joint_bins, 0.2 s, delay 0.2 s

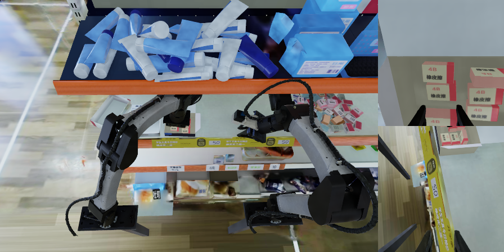R joints 5 77 62 -57 -35 -70, 268 -190 110, 20 60 -78, 98 -20 9, 27. L joints -41 123 109 -74 -10 -36, 342 59 38, 14 12 -98, -7 -99 -13, 34. Camera -111 25 824, 49 -3 -87, -3 -100 1

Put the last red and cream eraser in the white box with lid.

128 128 128 128 128 128 75 128 128 128 128 128 128 33
